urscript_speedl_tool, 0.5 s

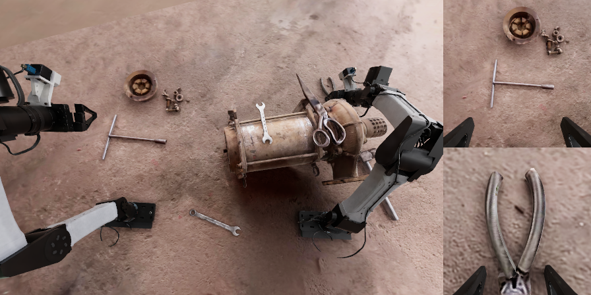R 490 757 423, -14 87 47, 98 7 16, 65. L -415 461 214, 2 88 48, 100 0 -5, 95. Camera 774, -2 97 25, 100 2 0

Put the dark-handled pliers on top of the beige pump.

speedl(in_tool([0.022, 0.004, -0.013, -0.01, 0.07, -0.02]), a=5) # right
rq_move(80) # right
speedl(in_tool([0.000, 0.000, 0.000, 0.00, 0.00, 0.00]), a=5) # left
rq_move(0) # left
